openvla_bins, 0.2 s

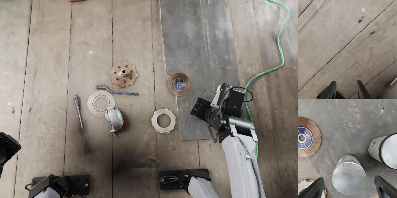R 221 41 725, 3 -13 99, 90 43 3, 83. L -426 142 566, -34 -1 94, 66 -72 23, 34. Camera 768, 13 -19 -97

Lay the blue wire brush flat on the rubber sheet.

125 120 115 133 128 125 234 128 128 128 128 128 128 96
